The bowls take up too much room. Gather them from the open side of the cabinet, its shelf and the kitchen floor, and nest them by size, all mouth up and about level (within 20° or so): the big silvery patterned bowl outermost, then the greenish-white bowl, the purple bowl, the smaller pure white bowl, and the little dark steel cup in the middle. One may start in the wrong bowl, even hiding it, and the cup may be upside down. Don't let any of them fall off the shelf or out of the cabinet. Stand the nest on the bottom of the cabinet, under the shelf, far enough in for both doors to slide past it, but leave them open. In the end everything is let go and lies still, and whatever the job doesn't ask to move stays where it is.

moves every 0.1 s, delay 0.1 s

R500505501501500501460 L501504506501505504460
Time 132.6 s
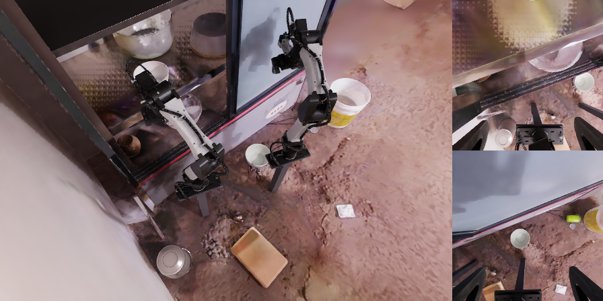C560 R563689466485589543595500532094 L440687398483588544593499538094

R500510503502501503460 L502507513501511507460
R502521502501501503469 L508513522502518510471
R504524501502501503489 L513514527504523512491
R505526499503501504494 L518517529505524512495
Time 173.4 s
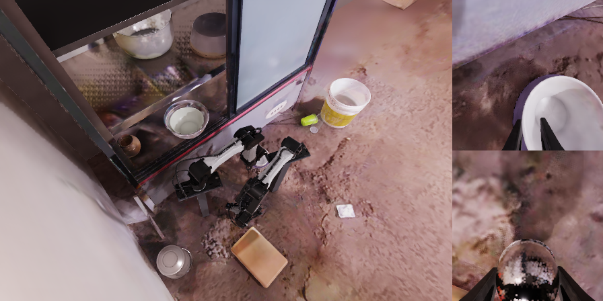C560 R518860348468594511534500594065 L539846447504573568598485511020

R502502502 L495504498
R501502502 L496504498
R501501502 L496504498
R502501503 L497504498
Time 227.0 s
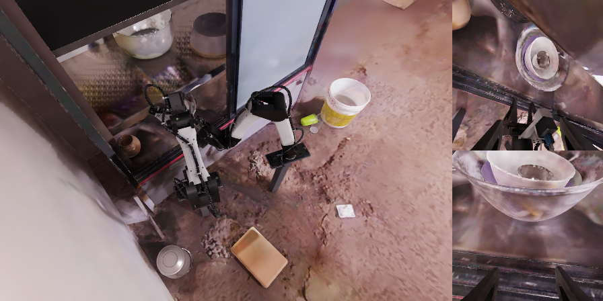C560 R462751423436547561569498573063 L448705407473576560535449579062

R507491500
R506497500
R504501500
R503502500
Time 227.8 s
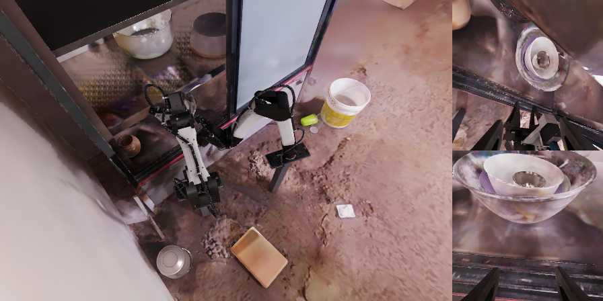C560 R464748423437545563571499571063 L448705407473576560535449579062

hold
hold
hold
hold
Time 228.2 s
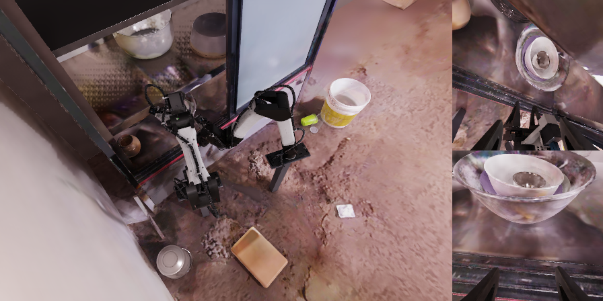C560 R464748423437545563571499571063 L448705407473576560535449579062

hold
hold
hold
hold
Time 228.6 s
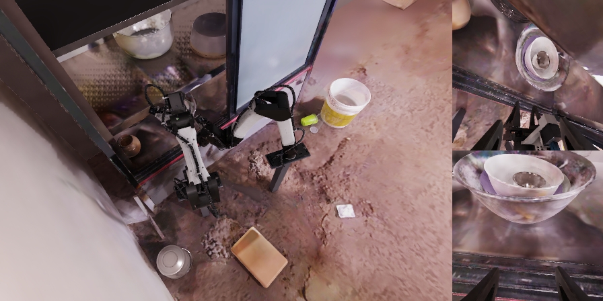C560 R464748423437545563571499571063 L448705407473576560535449579062

hold
hold
hold
hold
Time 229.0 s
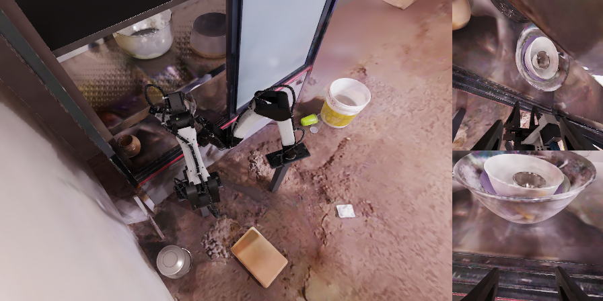C560 R464748423437545563571499571063 L448705407473576560535449579062

done
